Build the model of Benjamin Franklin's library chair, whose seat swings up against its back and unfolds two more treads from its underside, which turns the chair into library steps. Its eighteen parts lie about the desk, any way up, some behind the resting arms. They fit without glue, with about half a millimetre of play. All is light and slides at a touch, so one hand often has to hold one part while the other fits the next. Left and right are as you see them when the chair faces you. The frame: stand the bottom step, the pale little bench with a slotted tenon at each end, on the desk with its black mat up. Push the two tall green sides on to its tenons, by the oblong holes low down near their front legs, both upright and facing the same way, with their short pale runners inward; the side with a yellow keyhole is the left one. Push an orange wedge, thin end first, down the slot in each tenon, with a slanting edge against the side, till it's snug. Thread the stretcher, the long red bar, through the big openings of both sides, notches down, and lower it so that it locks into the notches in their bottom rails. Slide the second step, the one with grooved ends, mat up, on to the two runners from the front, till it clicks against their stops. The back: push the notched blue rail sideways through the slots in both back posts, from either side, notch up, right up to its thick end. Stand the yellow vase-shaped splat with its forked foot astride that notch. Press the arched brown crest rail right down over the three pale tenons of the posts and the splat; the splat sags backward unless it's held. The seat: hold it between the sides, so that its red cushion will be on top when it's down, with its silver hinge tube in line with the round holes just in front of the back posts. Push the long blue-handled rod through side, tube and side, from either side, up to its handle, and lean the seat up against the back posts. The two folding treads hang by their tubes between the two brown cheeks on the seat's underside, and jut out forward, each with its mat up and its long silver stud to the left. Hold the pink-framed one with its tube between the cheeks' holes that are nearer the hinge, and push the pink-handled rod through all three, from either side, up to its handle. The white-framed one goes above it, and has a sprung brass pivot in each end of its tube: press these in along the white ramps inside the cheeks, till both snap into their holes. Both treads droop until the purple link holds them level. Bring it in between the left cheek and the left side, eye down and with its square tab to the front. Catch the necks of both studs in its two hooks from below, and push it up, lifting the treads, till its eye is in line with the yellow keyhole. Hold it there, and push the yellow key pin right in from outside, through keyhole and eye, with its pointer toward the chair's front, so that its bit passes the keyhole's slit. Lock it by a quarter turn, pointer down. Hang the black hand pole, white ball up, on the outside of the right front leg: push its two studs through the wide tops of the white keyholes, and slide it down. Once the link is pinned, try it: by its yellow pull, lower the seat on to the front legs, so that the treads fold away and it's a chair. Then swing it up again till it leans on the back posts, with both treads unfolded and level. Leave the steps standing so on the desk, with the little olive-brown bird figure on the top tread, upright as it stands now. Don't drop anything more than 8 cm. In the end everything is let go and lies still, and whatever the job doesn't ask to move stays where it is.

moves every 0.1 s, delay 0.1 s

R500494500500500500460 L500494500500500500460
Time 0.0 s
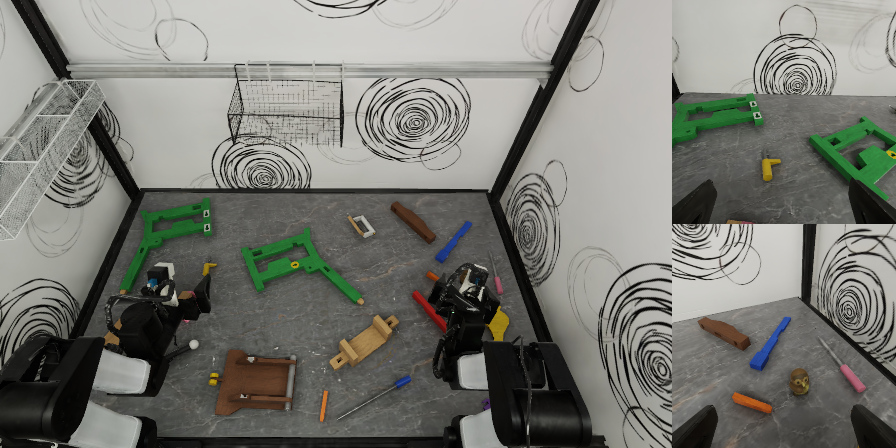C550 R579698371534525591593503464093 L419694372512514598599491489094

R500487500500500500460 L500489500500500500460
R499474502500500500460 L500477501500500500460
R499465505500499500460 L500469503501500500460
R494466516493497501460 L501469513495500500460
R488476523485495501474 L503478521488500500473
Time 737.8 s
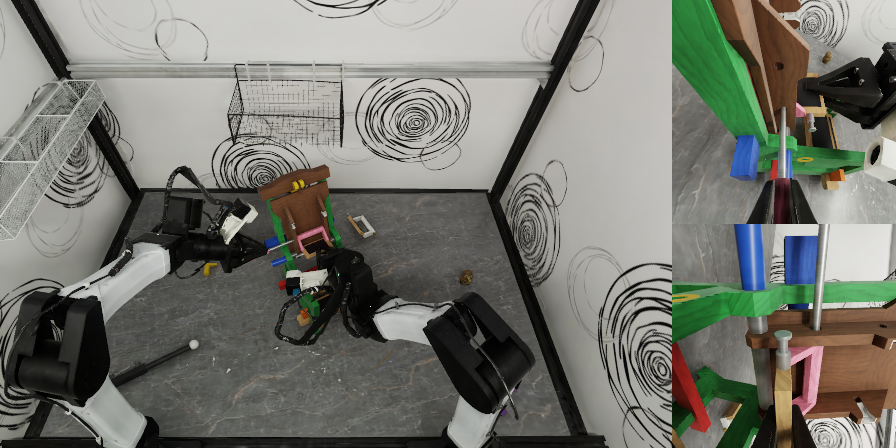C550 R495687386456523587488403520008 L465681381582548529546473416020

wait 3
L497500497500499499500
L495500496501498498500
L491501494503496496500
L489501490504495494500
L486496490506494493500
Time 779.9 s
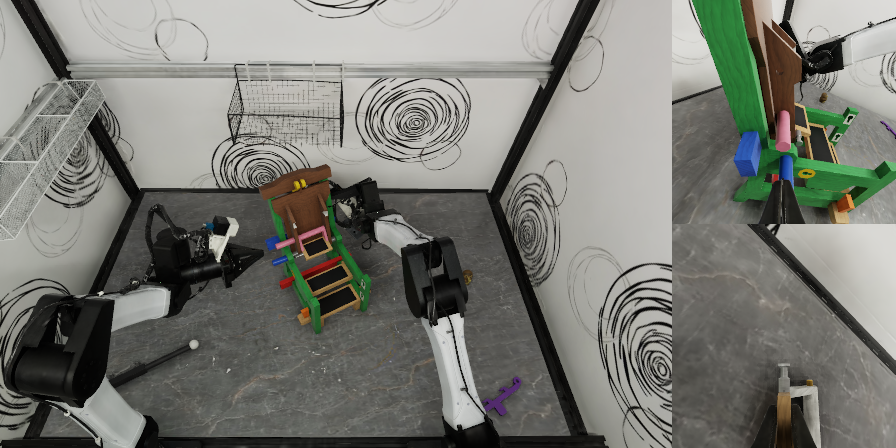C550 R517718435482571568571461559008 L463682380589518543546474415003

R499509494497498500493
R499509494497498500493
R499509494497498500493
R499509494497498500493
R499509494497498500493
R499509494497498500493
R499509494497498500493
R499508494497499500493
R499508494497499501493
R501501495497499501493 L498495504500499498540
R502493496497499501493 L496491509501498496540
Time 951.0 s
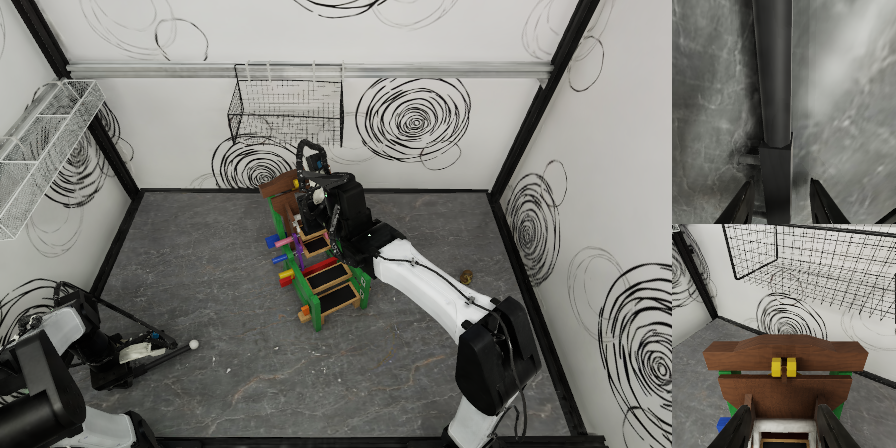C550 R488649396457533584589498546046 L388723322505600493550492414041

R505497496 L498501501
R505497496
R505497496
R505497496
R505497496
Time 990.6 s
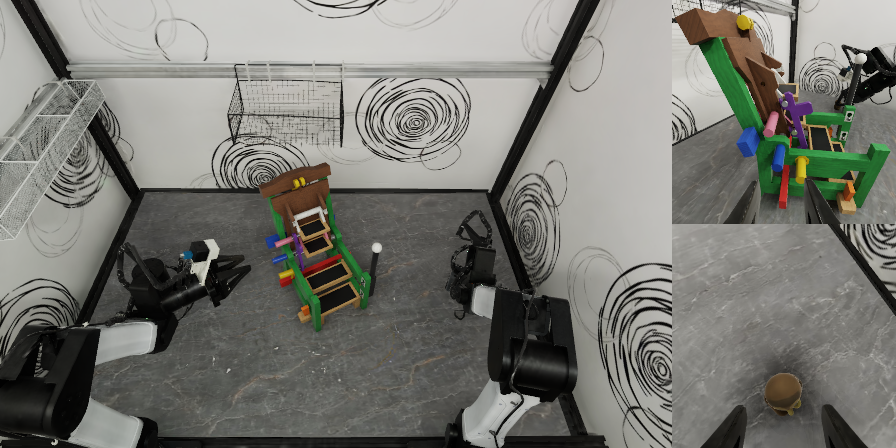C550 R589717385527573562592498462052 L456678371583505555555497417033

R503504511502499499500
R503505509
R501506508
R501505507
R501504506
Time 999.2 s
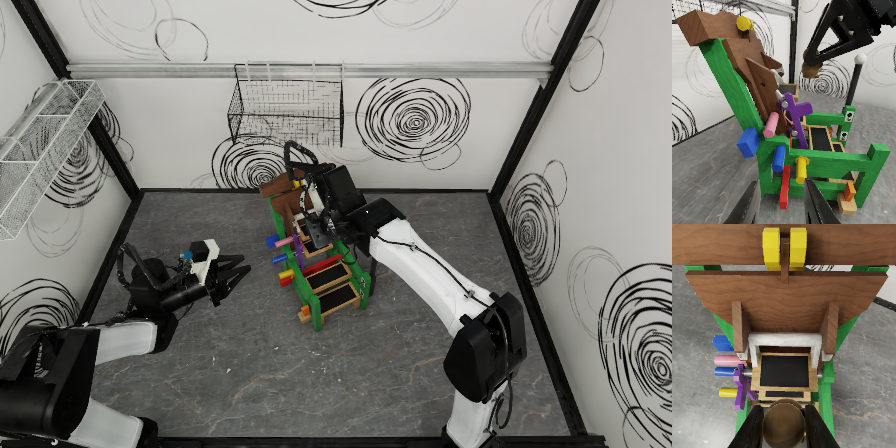C550 R493664385469573561588498548028 L456677371583505555555498417033

R495500511502503501490
R495494510503503502490
R495490510503503502490
R495489511503503502490
R495491511503503502490
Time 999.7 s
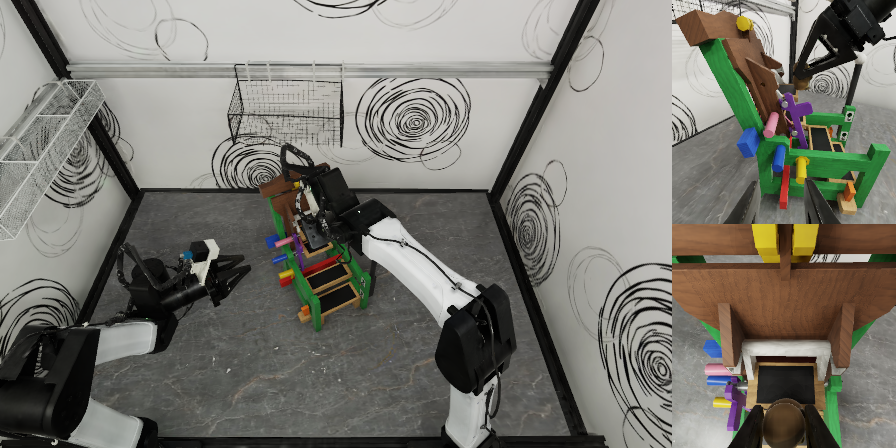C550 R491668388470574560588498547028 L456677371583505555555498417033

R497492508503502502490
R498492505503502502490
R498490504503502502490
R498490503502502501490
R499491502
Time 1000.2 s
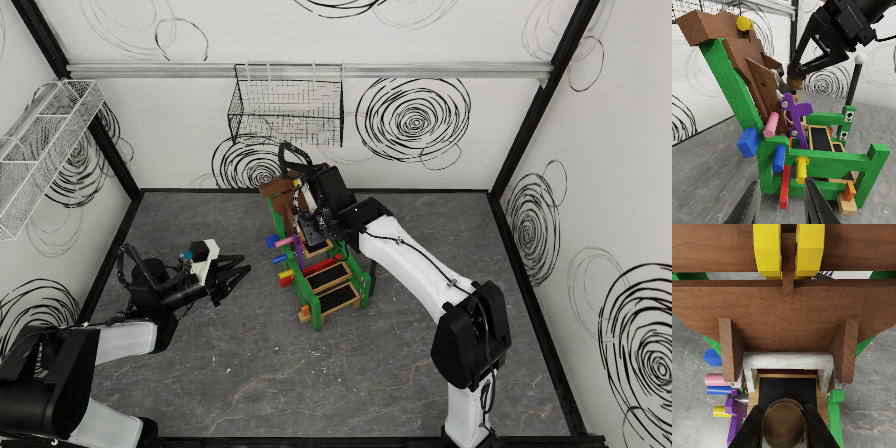C550 R490668390469573561588498547028 L456677371583505555555498417033

R499491502
R500492501
R500492501
R500492501
R500492501
R501492501
R501492501
R501492501
R500492501
R500492501
R501492501
R501494501
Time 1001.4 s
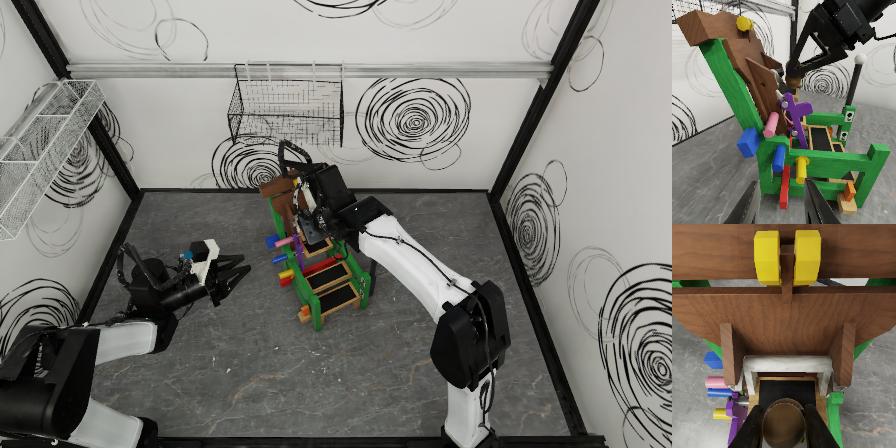C550 R490667390469573561588498547028 L456677371583505555555498417033

R501495501
R501495500
R501495501
R501495501
R501495501
R501494500
R501494500
R501496500
R501497500
R501498500
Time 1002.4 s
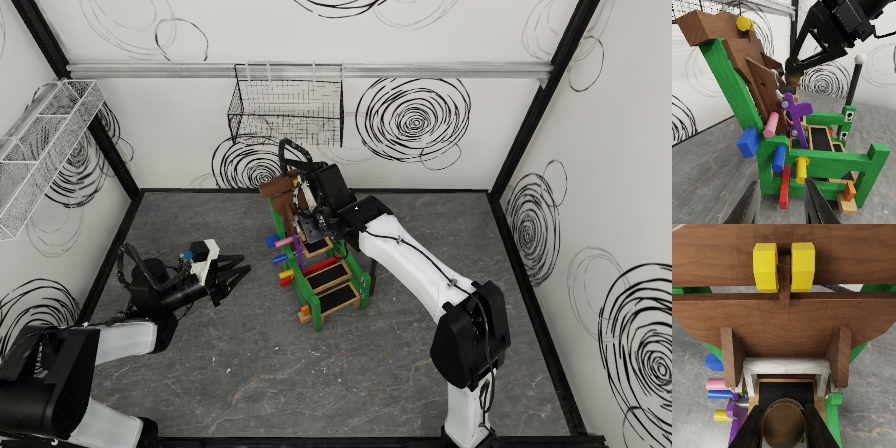C550 R490666391469572562589498546028 L456677371583505555555498417033

hold
R501499501
R500500502
R500501503
R499501503
R499500503
R499499503
R499498504
R498498504
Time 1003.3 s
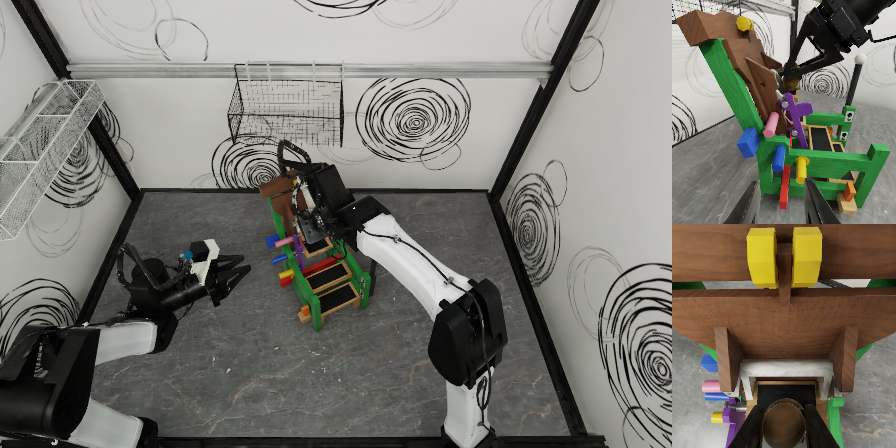C550 R489668391470573561589498546028 L456677371583505555555498417033

R497498504
R498498503
R498499503
R498500503
R499502502
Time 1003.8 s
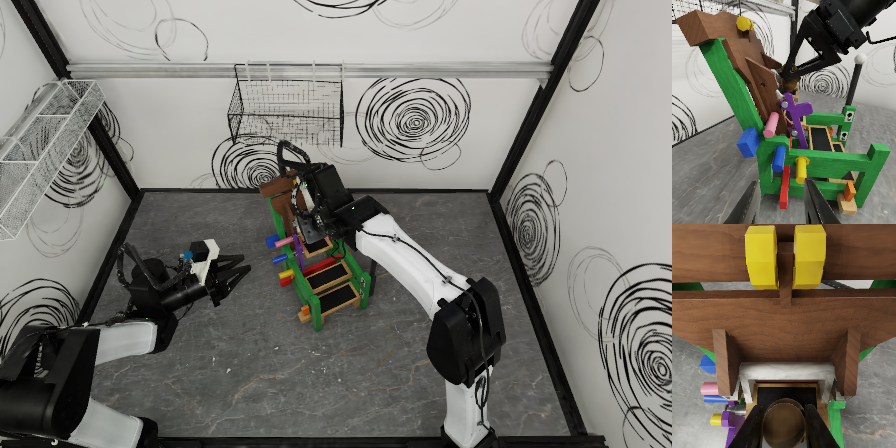C550 R489669392470573561589498546028 L456677371583505555555498417033

R499502502
R500503501
R500503500
R500504500
R500504500
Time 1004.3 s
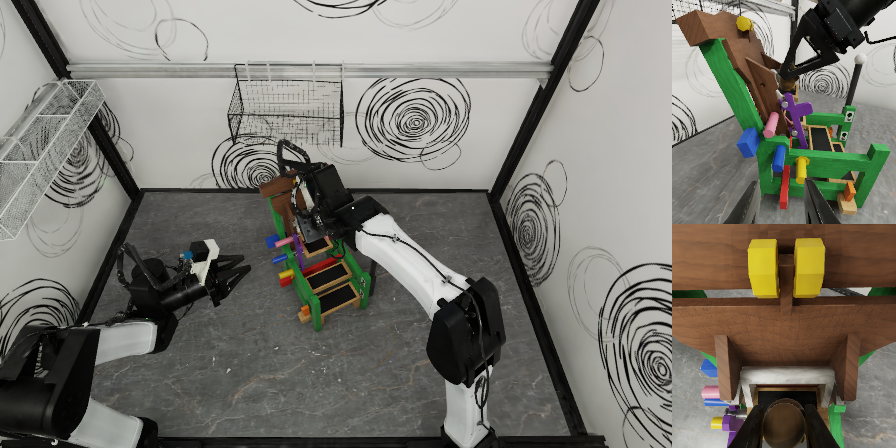C550 R489668392469572562589498546028 L456677371583505555555498417033

R500504500
R500504500
R501504500
R501503500
R501502500
R501502500
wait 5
R501502499
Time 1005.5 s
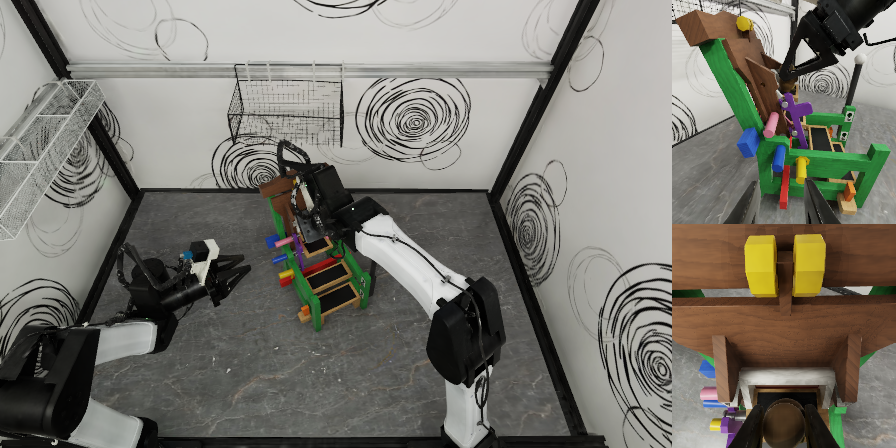C550 R489669392469572562589498546028 L456677371583505555555498417033

R501502499
R501501498
R501502498
R501502498
R502502499
R502502499
R501502498
R501501498
R501501498499500499517
R502502499499501499517
R501501498499501499515
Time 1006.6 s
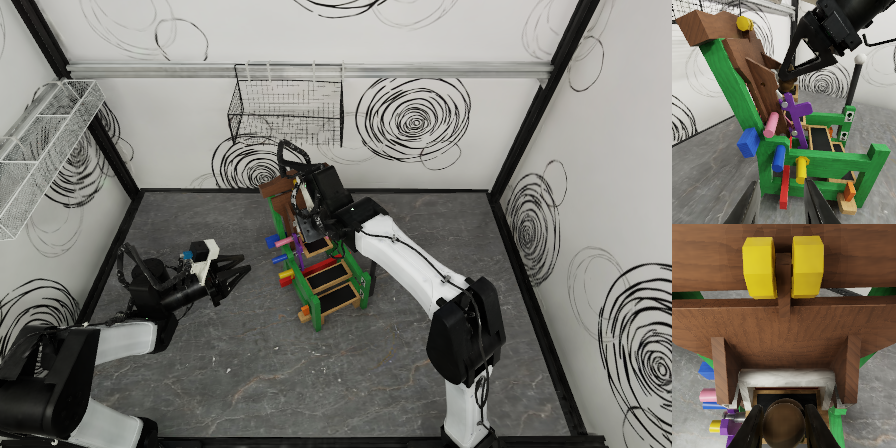C550 R489669393469572563589498545036 L456677371583505555555498417033

R501501498
R501501498
R502501499
R502501499
R501501498
R502498495
R504494492
R507489488
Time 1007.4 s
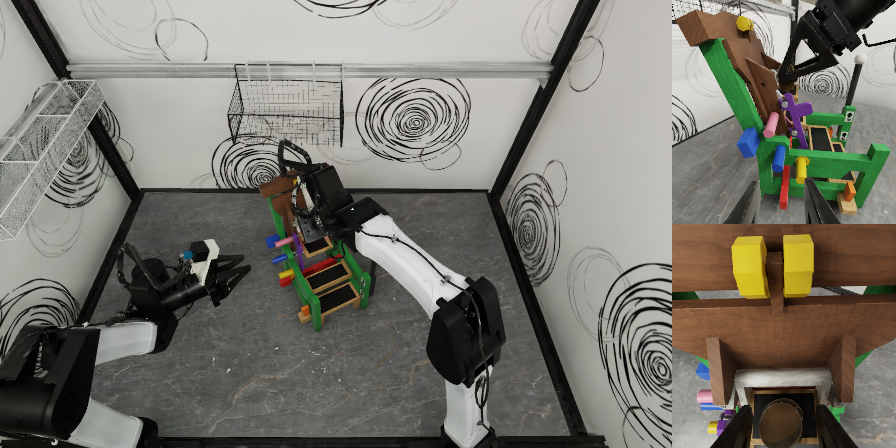C550 R489669393470572563590498544044 L456677371583505555555498417033

R509482484
R511476480
R512469477
R511467477
R510470478
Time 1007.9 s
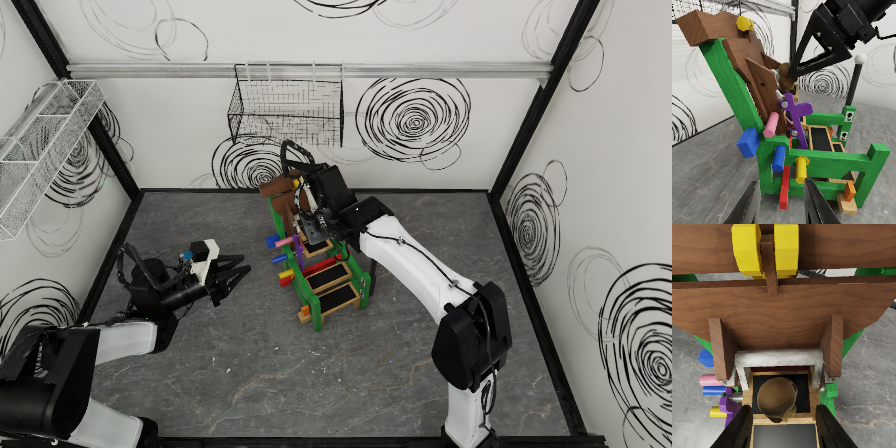C550 R492666389472573562590498544044 L456677371583505555555498417033

R508477481
R506481483
R505485487
R503486489
R503485491
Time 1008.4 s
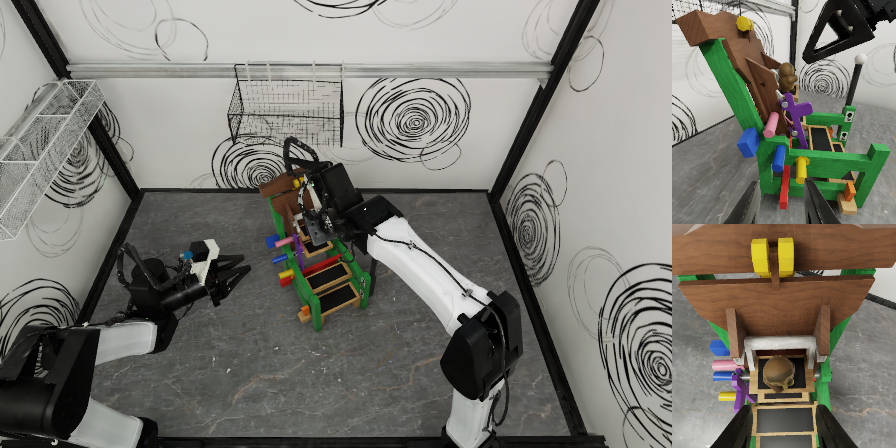C550 R494662385472574562590498544044 L456677371583505555555498417033

R502485492
R502484492
R502484492
R502484492
R502484492
R502484492
R502484492
R502486494
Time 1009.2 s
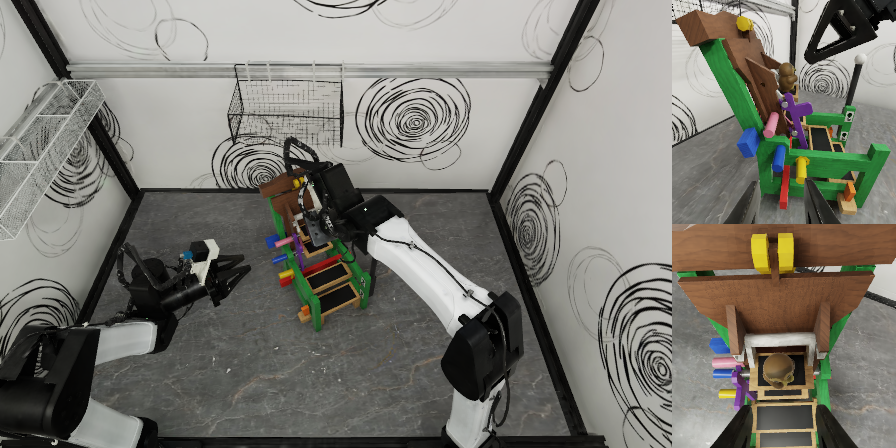C550 R494661385472574561590498544044 L456677371583505555555498417033

R501491496
R500498499
R499502500
R499502500
R499502501
R499502501
R499502501
R499502501
R499501501
R499502501
R499501501
R499502501
R499501501
R499502501
R505498505497502503500
R511494510495505507500
